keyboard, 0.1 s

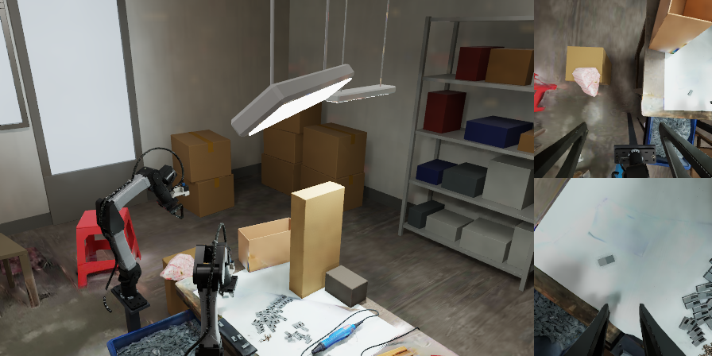R -163 1026 1385, 9 95 31, 98 -4 -19, 39. L -417 793 1673, 34 89 30, 65 1 -76, 93. Camera 1089, 0 35 94, 100 0 0

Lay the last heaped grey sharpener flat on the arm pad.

R> a1 f1 w3 k2 q2
